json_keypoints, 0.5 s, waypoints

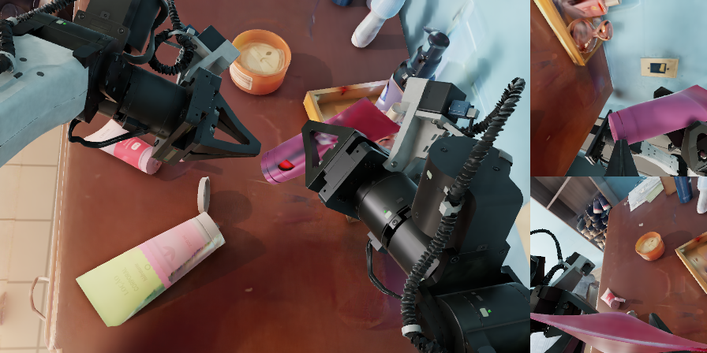R 311 -155 226, 88 31 -36, 3 -79 -62, 54. L 329 -78 183, -20 -91 -37, -14 -34 93, 0. Camera 7 6 699, 48 -17 -86, -8 -99 15
{"right": {"points": [205.4, -192.6, 269.1, 309.7, -125.7, 248.5, 311.7, -184.4, 202.6]}, "left": {"points": [352.6, 31.4, 227.0, 327.5, -81.1, 192.4, 330.3, -74.3, 173.8]}}

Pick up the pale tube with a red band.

{"right": {"points": [232.7, -188.5, 272.8, 336.0, -141.2, 221.7, 318.7, -192.9, 182.7]}, "left": {"points": [366.7, 43.6, 222.2, 343.0, -83.8, 213.0, 347.9, -39.2, 123.8]}}
